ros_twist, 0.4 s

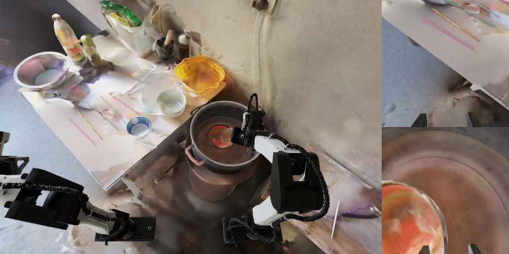R 366 -210 47, 51 10 -86, -16 -97 -21, 33. L 165 522 252, 70 -5 -71, -8 -100 -1, 34. Camera -90 10 877, 52 -1 -86, 0 -100 2

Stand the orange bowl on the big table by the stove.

right_twist: {linear: {x: 0.002, y: 0.006, z: -0.027}, angular: {x: 0.00, y: 0.00, z: 0.00}}
right_gripper: {position: 0.034}
left_twist: {linear: {x: 0.000, y: 0.000, z: 0.000}, angular: {x: 0.00, y: 0.00, z: 0.00}}
left_gripper: {position: 0.034}
